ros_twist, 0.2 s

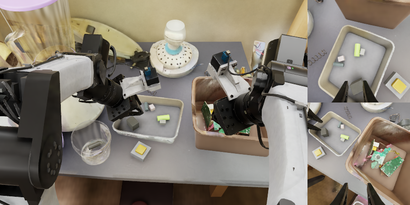R 291 -176 179, 48 24 -84, 42 -91 -1, 31. L 381 10 88, 22 -55 -80, -97 -22 -11, 24. Camera -57 -20 665, 62 -2 -78, -3 -100 0

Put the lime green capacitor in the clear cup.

right_twist: {linear: {x: -0.024, y: -0.018, z: 0.011}, angular: {x: 0.00, y: 0.00, z: -0.03}}
right_gripper: {position: 0.032}
left_twist: {linear: {x: 0.018, y: -0.028, z: -0.041}, angular: {x: 0.07, y: 0.17, z: -0.10}}
left_gripper: {position: 0.024}
